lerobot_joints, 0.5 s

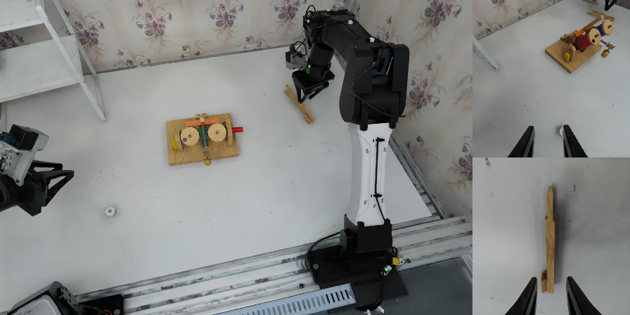R joints -6 134 117 -72 -3 -23, 458 -343 56, 4 5 -100, 29 -96 -3, 31. L joints 21 55 45 -48 48 50, 247 264 194, 60 -57 -57, -69 -72 0, 30. Camera -115 -8 712, 52 -12 -84, -21 -98 0
{"right_j1.pos": -5.9, "right_j2.pos": 133.9, "right_j3.pos": 117.0, "right_j4.pos": -71.5, "right_j5.pos": -3.0, "right_j6.pos": -23.5, "right_grip.pos": 34, "left_j1.pos": 21.1, "left_j2.pos": 55.5, "left_j3.pos": 45.4, "left_j4.pos": -48.4, "left_j5.pos": 47.9, "left_j6.pos": 49.7, "left_grip.pos": 32}

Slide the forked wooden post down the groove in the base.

{"right_j1.pos": -5.9, "right_j2.pos": 133.9, "right_j3.pos": 117.0, "right_j4.pos": -71.5, "right_j5.pos": -3.0, "right_j6.pos": -23.5, "right_grip.pos": 35, "left_j1.pos": 21.2, "left_j2.pos": 54.8, "left_j3.pos": 46.5, "left_j4.pos": -49.3, "left_j5.pos": 50.7, "left_j6.pos": 49.8, "left_grip.pos": 32}
